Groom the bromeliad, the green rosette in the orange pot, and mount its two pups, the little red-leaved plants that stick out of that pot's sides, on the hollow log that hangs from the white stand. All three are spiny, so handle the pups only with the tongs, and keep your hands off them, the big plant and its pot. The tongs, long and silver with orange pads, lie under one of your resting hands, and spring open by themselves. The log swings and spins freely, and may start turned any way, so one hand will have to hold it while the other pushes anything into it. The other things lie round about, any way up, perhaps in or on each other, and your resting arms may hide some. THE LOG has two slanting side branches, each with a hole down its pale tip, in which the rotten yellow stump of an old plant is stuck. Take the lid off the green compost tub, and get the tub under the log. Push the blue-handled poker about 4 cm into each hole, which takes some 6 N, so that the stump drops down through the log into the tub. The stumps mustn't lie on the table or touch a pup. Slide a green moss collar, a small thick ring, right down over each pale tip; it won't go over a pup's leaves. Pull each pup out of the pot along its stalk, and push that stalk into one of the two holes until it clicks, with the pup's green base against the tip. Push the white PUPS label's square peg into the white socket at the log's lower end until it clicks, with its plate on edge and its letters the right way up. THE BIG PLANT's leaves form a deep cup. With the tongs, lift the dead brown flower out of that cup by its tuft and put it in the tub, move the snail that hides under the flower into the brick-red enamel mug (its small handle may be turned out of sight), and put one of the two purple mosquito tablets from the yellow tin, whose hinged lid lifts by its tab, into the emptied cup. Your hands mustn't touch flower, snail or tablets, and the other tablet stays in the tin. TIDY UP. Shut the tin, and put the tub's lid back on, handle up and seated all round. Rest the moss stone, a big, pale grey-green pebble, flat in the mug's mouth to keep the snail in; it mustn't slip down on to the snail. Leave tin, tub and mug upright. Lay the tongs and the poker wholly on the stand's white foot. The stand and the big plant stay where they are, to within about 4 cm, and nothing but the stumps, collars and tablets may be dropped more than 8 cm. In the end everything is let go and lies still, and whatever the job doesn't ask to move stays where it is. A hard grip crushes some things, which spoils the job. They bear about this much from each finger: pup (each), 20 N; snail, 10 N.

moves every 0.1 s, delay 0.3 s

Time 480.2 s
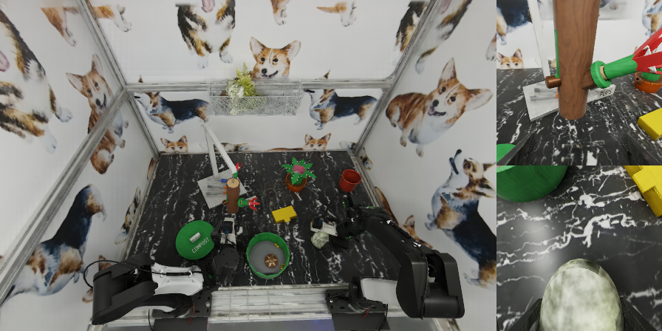C548 R579705336452588506520505598069 L491683342506512599600501493083

R517486528502511501500 L494530493488509516500
R517486528502511500500 L494529492487510516500
R520485531502513500500 L494526492487512514500
R526482539502516500500 L492520491486513512500
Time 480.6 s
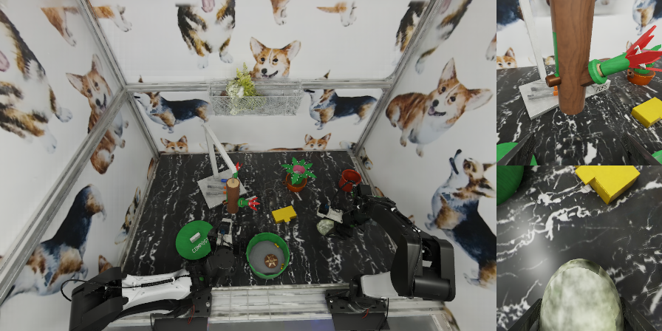C548 R586702347453588513534504594069 L490682340514517598599503486083

R528481542502517500500 L494515490486515510500
R528481542502517500500 L496515489486517511500
R527482540502517501500 L498514489486519511500
R528483539501517501500 L497514489486519510500
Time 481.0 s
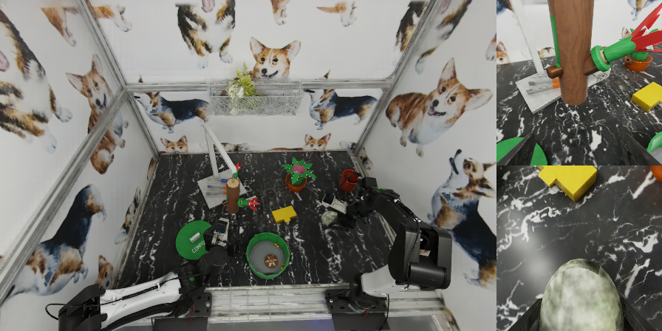C548 R592700356456588518546505589069 L487684339520525595597506478083

R528483539501517501500 L497512489487519509500
R528482539501517500500 L498510488489519508500
R529481539501517500500 L498511488490519507500
R529481538501517500500 L499512488490519507500
